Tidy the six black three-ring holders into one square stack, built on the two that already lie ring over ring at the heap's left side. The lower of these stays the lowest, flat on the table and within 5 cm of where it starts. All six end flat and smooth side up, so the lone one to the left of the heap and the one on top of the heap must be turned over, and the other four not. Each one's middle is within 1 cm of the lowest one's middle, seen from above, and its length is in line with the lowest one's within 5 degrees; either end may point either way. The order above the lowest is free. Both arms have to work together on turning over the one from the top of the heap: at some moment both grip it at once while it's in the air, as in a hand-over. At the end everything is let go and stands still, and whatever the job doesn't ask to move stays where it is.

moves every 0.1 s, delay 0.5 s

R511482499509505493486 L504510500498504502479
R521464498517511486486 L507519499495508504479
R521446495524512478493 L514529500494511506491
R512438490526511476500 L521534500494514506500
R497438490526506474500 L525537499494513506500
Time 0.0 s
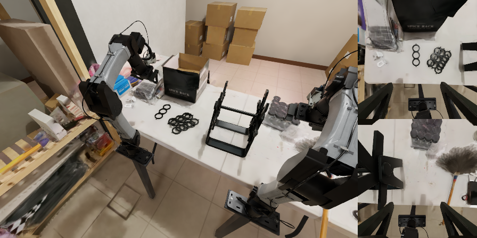C545 R616601347520590539589501454092 L461599428523589540588498453092

R487443493524503474500 L526537499495512506500
R470454499521496475500 L527536498496510505500
R459461502520491476500 L526535498496509505500
R449475506516485477500 L526535498495508505500
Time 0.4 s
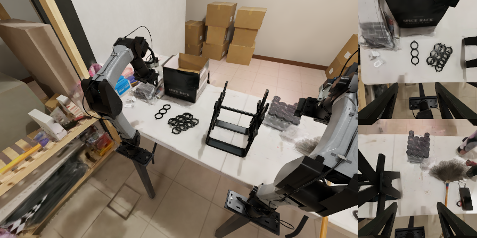C545 R622590348537577553585495448078 L463606428523592533585498447072

R444485508513482478500 L526535499495507505500
R439500511509480478500 L527535499495507505500
R436508512507479478500 L528535498495506504500
R436519512503481478500 L528534498495506504500
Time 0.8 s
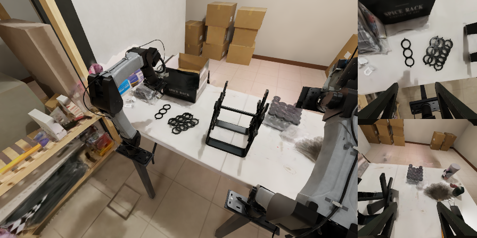C545 R614571349553543573584485448078 L473619428522594525577499436072

R436522510501482478500 L528535497495506504500
R437524506500484477500 L528534497495507505500
R437525504501485477500 L529534497495508505500
R436527501501486476500 L529534498495509505500
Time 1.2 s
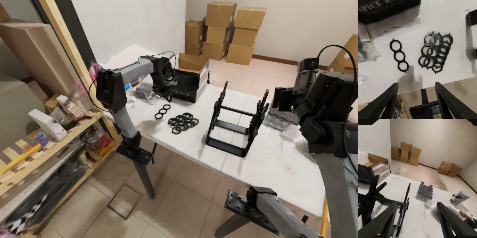C545 R590565355533516593592473472078 L482631427519597518570499429072

R435531500500486474500 L531532499495509505500
R434534497500487473500 L529525500495511505500
R434534495502487472500 L530516504495513504500
R434536494503489471500 L522513504498510504500
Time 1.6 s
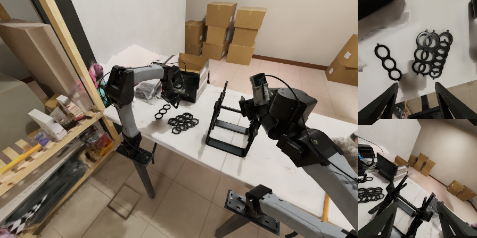C545 R563573360506509599588453499078 L492643426515598511563498423072

R435539495503489470500 L514515501500507504500
R438542498504491469500 L507516498501504505500
R439544501504492469500 L504516498502503505500
R444551510504494468500 L503512499502502504500
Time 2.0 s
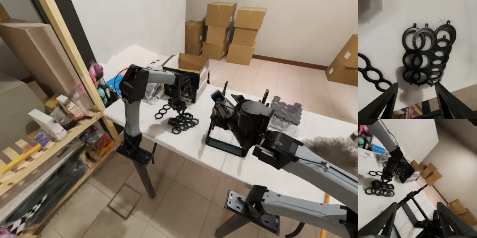C545 R533586360483511598569431519078 L501657424506600499555496416072

R448554517504495469500 L500508499501501503500
R457554527504497471500 L500505499
R462552534503498474500 L500503499
R470548543502499478500 L501503499
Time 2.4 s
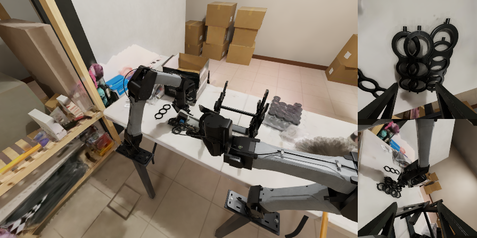C545 R509601360473516595541413526078 L504662424501600498550498414072

R478546550502500482500 L501503499
R486535538502500489500 L501503499
R490524522502499495500 L501503499
R491509510503498500500 L501503499
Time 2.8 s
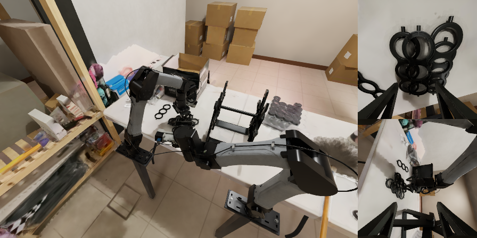C545 R495623366474524594511405528078 L504663424500600499549499413072

R493502507503499502500 L501503499
R496500505 L501503499
R498499505 L501502499
R498497504
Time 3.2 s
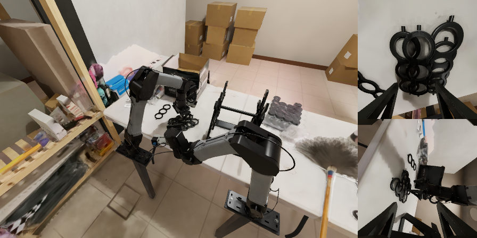C545 R490644379481530593490405529078 L503663424499600499549500413072

R498496504
R498496504
R498496504
R498496504
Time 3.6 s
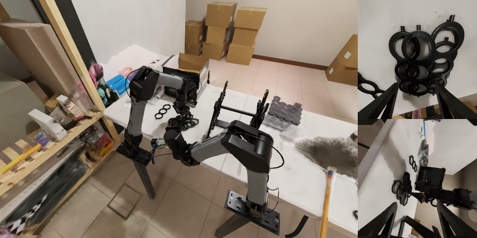C545 R488645379480529594490404527078 L504664424499600499549500413072

R498496504
R499497504
R499496504
R498496503
R498496502
R497496502
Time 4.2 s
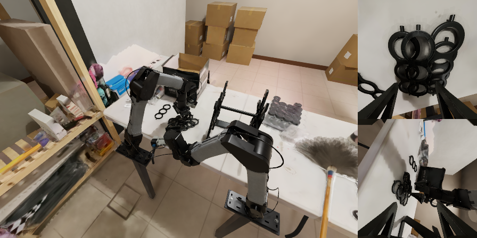C545 R488645379480529594490404527078 L504664423499600499549500413072

R497496502
R497496502
R497496502
R497496502
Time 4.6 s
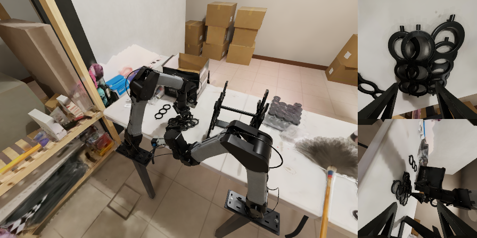C545 R489645380480528594491404527078 L504664423499600499549500413072

R497496502
R498496502
R498496502
R498495502
R498495501
R498496501
R498496501
R498496501
R498496501 L502508499
R498496501 L504517499
R498496501 L501518497
R498496501 L497514496
R499498501 L497508498
L499506499
L498505499
L498504498
L498502499
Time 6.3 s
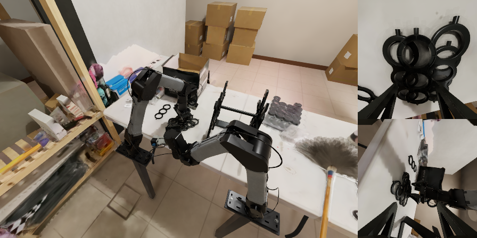C545 R488645380480528594491404527078 L505668423499600499549500413072

L498502499
L498502499499500501476
L498502499499500501476
L499501499499500501488
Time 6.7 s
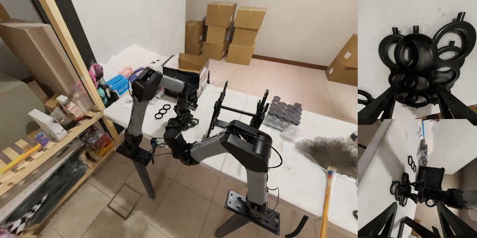C545 R488645380480528594491404526078 L505670423499600499549500413072

L499501499499500501489
L499501499500500501489
L501486502
L504471504
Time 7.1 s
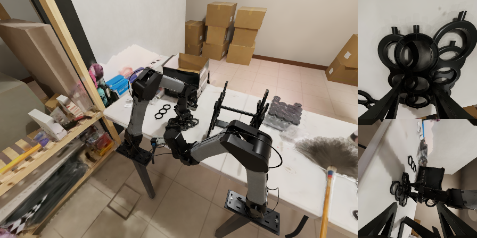C545 R488645380480528594491404527078 L505670423499600499549500413060

L506465507499492499490
L508465510500484497490
L501470507497478497490
L497473506496475497490
L493474506496473496490
L489474506496472496490
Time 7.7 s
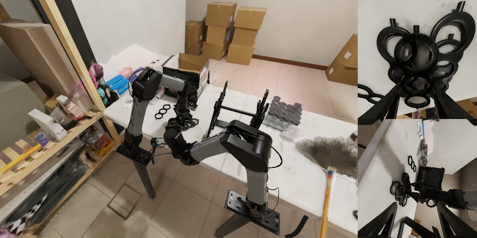C545 R488645380480528594491404526078 L504667422496600497549499413059

L486473504497472496490
L486469503498472495490
L485466501499472495490
L484467498499472495490
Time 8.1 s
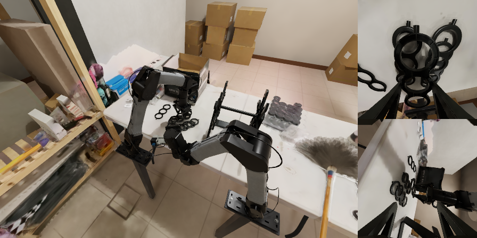C545 R488645380480528594492404526078 L502659422494599492566497425059

L482470493498472495490
L479475488496472496490
L479477483495472497490
L481479481495471497490
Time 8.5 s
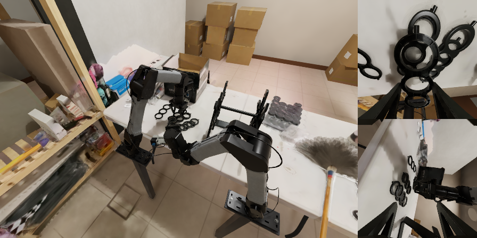C545 R488645380480528594492404526078 L496656422495599484584496445059

L484479477495471497490
L485479473495471497490
L489479469495471497490
L492480466495471497490
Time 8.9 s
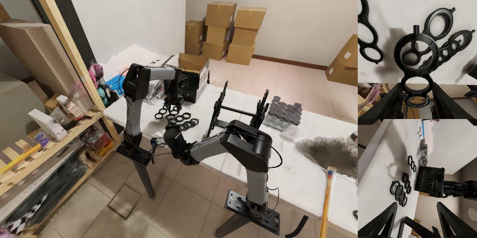C545 R488645380480528594492404526078 L491650420500598481594494466059

L498481463495475498490
L502483464496480498490
L505485466497485498490
L503488473497488498490
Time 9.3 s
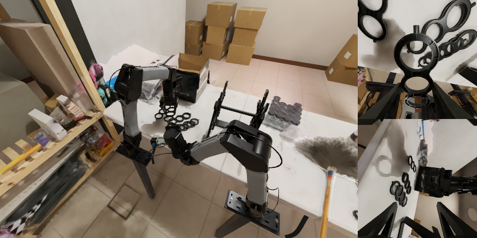C545 R488645380480528594492404526078 L486647413505597477599493492059

L501496482498492500490
L499502489498495502490
L498505493499497503490
L498505496499498502490
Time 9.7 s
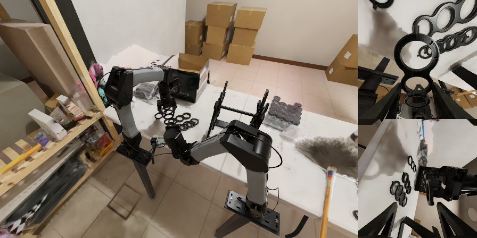C545 R488645380480528594492404526078 L485643402510596476599493514059

L498506497500499503490
L497507497500500504490
L497509498500500504490
L496509499500500504490
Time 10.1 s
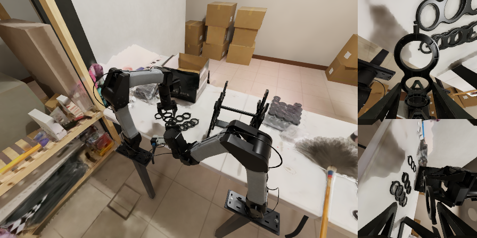C545 R488645380480528594492404526078 L485643397510596474598496521059

L496505499500499503490
L497502499
L498500499
L498500499
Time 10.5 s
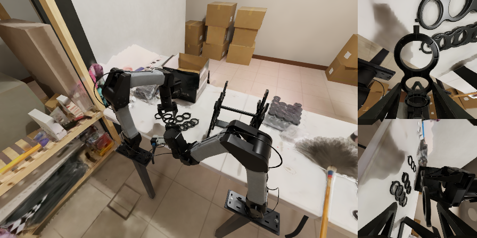C545 R488645380480528594492404526078 L485645396508596474598498521059

L498500499
L498500499
L498500499
hold
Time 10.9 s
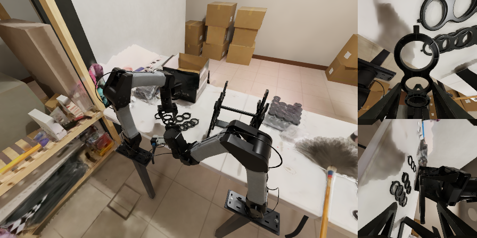C545 R488645380480528594492404526078 L485647396505596474598500521059

hold
hold
hold
R500500500500500500460 L500502500
R500500500500500500460 L500505500
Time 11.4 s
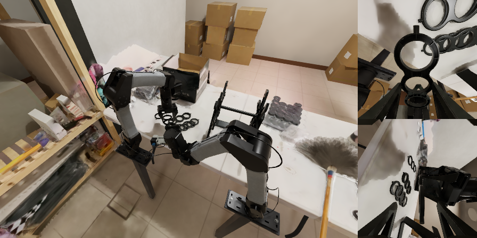C545 R488645380480528594492404526078 L485647396505596473598501521059

R500500500500500500477 L500507500
R500500500500500500495 L500504500
hold
R500500500500500500465
R500500500500500500465
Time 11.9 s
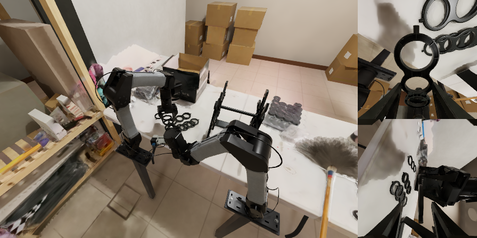C545 R488645380480528594492404526048 L484647396505596473598501522059

R500500500500500500489
R499499499500499500495
R499499499500499500495
R499499499500499500495
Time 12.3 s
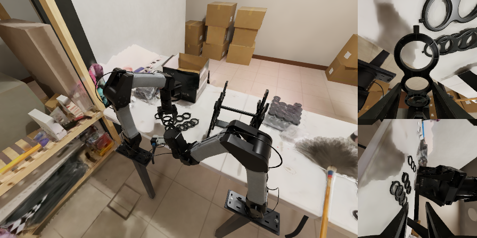C545 R488645380480528594492404526022 L484649396505596474598501522059

L500500500500500500514
L500500500500500500513
L500500500500500500509
hold
hold
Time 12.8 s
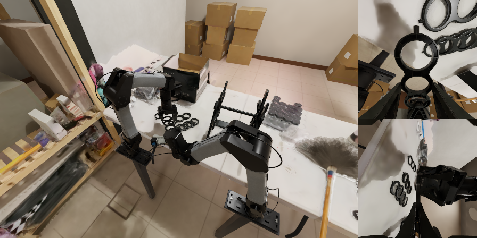C545 R488645381480528594493404527006 L484649396505596474598501522059

hold
R501499500495507522495 L500500500500500500516
R501499500490512543495 L500500500500500500516
R501499500486517560495 L500501500500500500507
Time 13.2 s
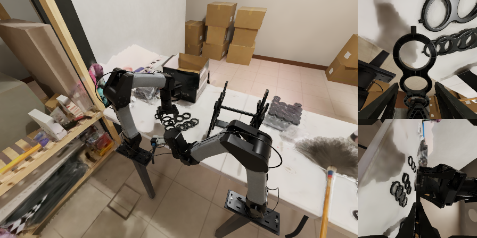C545 R488645380479528594491404527006 L484649396505596474598501522071

R501499500484520569495
R501499500483521573495 L500502500
R501499500482521576495 L500503500
R501499500482522577495 L500503500
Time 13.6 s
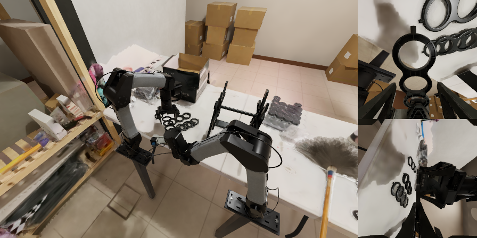C545 R488645380479528594500404529006 L484649396505596474598501522083

R501499500482522577495 L500503500
R501499500482522577495 L500503500
R501499500482522577495 L500503500
R501499500482522577495 L500503500
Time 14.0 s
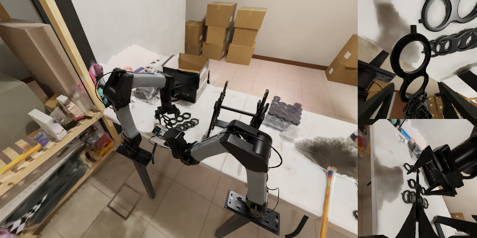C545 R488644381479528594568435534006 L484649396505596474598501522087

R501499500482522577495 L500503500
R501499500482522577495 L499503500
R501499500482522577495 L500502500
R501499500482522577495
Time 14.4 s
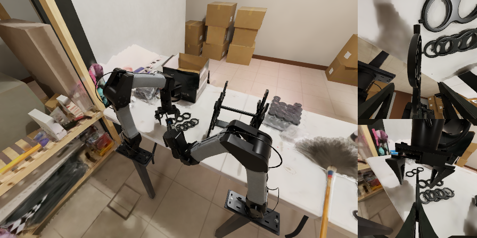C545 R488644381479528594597495523006 L484650396505596474598501522087

R501499500482522577495
R501499500487516556495
R501499500492510534495
R501499500496505517495
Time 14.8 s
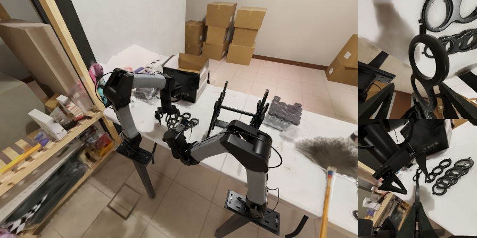C545 R488644381479528594570571495006 L484650396505596474598501522087

R501499500498503509495
R501499500499502504495
hold
hold
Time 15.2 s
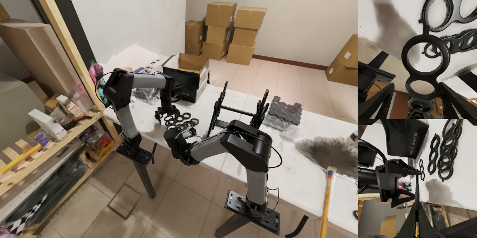C545 R488644381479528594519595476006 L484650396505596474598501522087

hold
L500501500500500500461
L500500500500500500461
R503499500 L499500500500500501482
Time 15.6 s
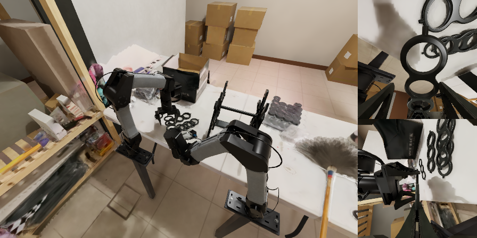C545 R488644381479528594509596474006 L484650396505596474598501522087

R504500500 L497500499499500501489
R504499501 L497500499499500501489
R504499501 L497500499499500501489
R504499501500502500523 L497500499
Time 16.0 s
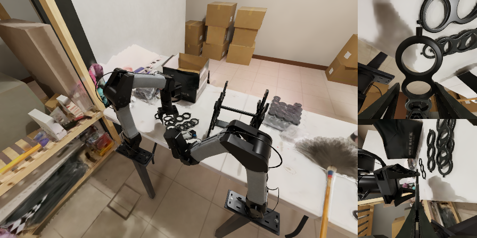C545 R488644381478528593508596473006 L485651396506596475598499522059

R504499501500502500523 L497500499
R503499500500502500516 L498500499
R503499500
R502499500
hold
R501499500501500499540 L499503515501504500490
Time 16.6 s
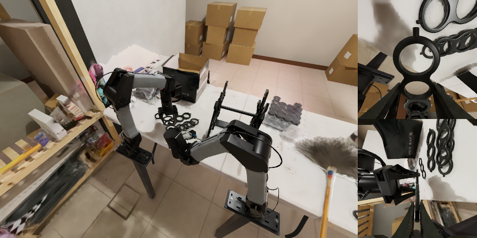C545 R488644381479528594508596473020 L485651396506596474598500522059

R501499500501500499540 L499506529502508499490
R501499500500500499528 L499504529503508499490
R501499500500500499511 L505498530507514495490
R501499500501500499505 L509496531509519493490
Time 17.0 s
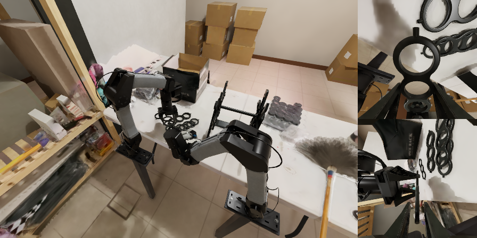C545 R488644381479528594507596473027 L485651396505596474598500522059

L512497535509523493490
L512498536509525493490
L514497535510526493490
L515497535510526493490
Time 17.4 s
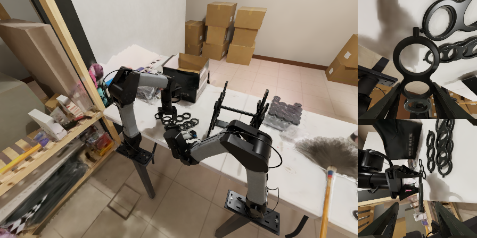C545 R488644381479528594507596473075 L483654400501596471599504516059

L516496535510526493490
L516497535510527493490
L517496534510527493490
L518496533509527493490
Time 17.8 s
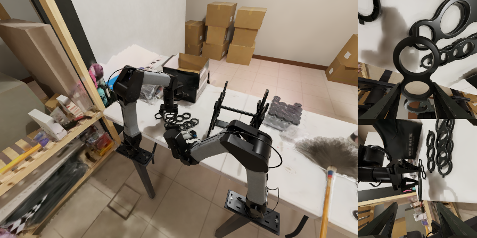C545 R488644381479528594507596473077 L486655407500597476600499495059

L518496531509527493490
L519496530509527493490
L518496528510527493490
L519496528510527493490
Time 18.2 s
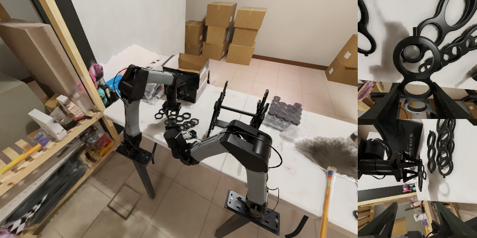C545 R488644381480527594507596474077 L490657415499598482595495470059

L518496525509527494490
L519496523509527494490
L517497521509527493490
L516497519510527493490
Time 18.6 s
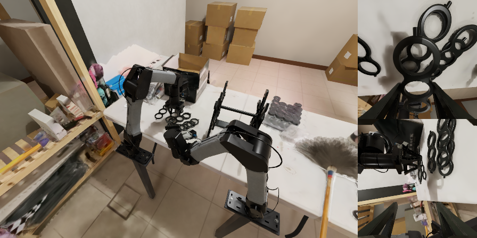C545 R488644381480527594508596474077 L494658422500599487584493446059

L513502513507520497490
L508507506504513500490
L506511502502508502490
L506510501502505502490
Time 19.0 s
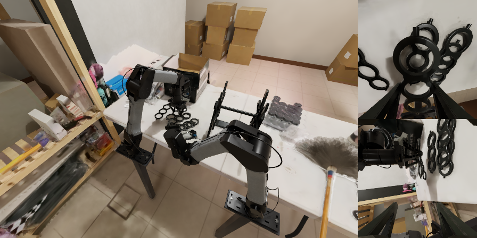C545 R488644381480527594508596474077 L498659427502600493568493427059

L504509499501503502490
L503509498501503502490
L503510498501502502490
L503510498
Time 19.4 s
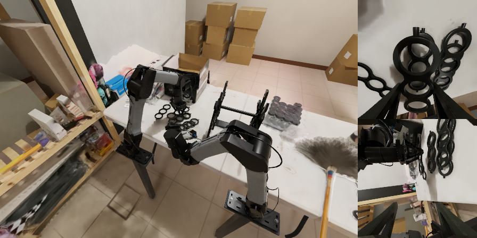C545 R488644381480527594508596474077 L500662430503600498554496416059

L503509498501501502490
L503506499
L504503500
L504501501
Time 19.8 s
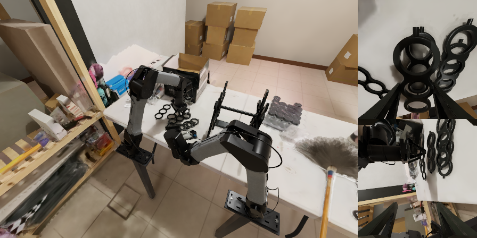C545 R488644381480527594508596474077 L500664430501600498552498415059

L504501501
L504501501
L504501501
L504501501
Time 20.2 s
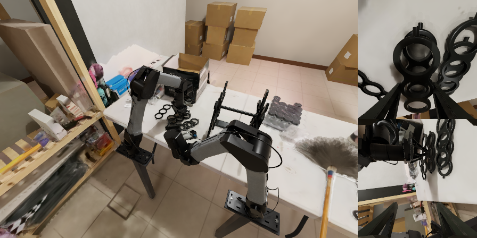C545 R488644381480527594508596474077 L500666429498600498551500414059

L504501501
L504501500
L503500500
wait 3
L503505500500501499490
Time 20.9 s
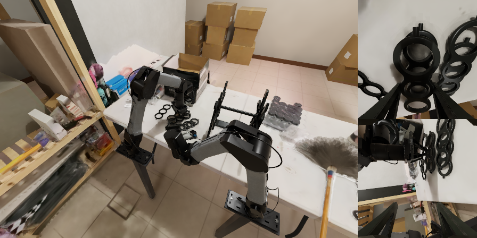C545 R488644381480527594508596474077 L500667429498600499551500414059

L504511500500502499490
L502512499
L499511497
L499507498
L500504498
L500502498499501500521
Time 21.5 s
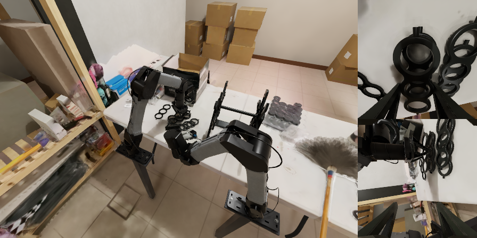C545 R488644381480527594508596474077 L502668430499600500551501414059

L500502498499501500521
L499501498499501500513
L499501499
hold
